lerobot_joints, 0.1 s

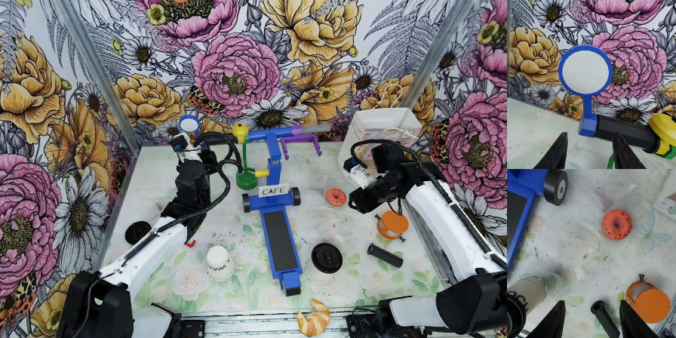R joints 6 80 79 -69 -5 -24, 304 -259 204, 34 12 -93, 50 -86 7, 52. L joints -23 76 52 24 -29 -20, 424 215 322, 99 10 -1, 10 -93 35, 44. Camera -109 72 860, 64 -2 -77, -3 -100 0
{"right_j1.pos": 5.6, "right_j2.pos": 80.2, "right_j3.pos": 79.3, "right_j4.pos": -68.8, "right_j5.pos": -4.8, "right_j6.pos": -24.2, "right_grip.pos": 56, "left_j1.pos": -22.7, "left_j2.pos": 75.7, "left_j3.pos": 51.8, "left_j4.pos": 23.5, "left_j5.pos": -29.1, "left_j6.pos": -20.4, "left_grip.pos": 47}

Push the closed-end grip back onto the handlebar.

{"right_j1.pos": 1.4, "right_j2.pos": 78.0, "right_j3.pos": 73.8, "right_j4.pos": -69.5, "right_j5.pos": -5.6, "right_j6.pos": -33.9, "right_grip.pos": 56, "left_j1.pos": -22.7, "left_j2.pos": 75.7, "left_j3.pos": 51.8, "left_j4.pos": 23.5, "left_j5.pos": -29.1, "left_j6.pos": -20.4, "left_grip.pos": 47}
